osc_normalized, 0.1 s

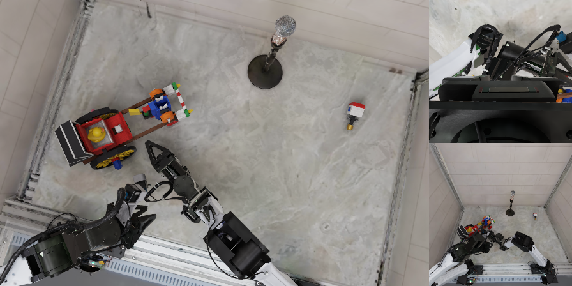R 319 204 85, 56 83 -4, -1 -4 -100, 30. L 137 134 231, 43 -55 -72, 38 83 -41, 30. Camera 236 -15 1139, 13 3 -99, 24 -97 0

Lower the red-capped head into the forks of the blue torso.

[-0.002, 0.002, 0.000, 0.004, -0.003, 0.000, 0.33, 0.000, 0.000, 0.000, 0.000, 0.000, 0.000, 0.34]
